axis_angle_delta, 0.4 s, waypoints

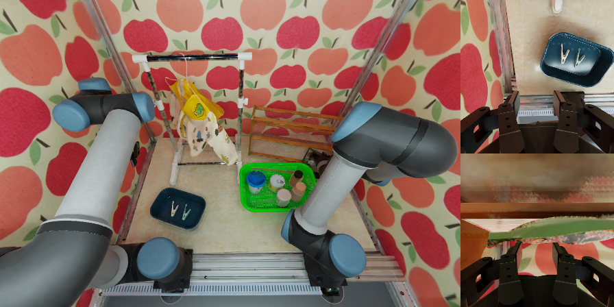R 556 -445 61, 89 -23 -39, 25 97 0, 40. L 301 463 332, -26 0 -97, 0 -100 0, 44. Camera -137 63 893, 65 1 -76, -1 -100 -2

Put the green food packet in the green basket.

right position: -0.2 0.0 -0.1; rotation: 0.44 0.89 -0.06 0.3
left position: 0.0 0.0 0.0; gripper: 4.4
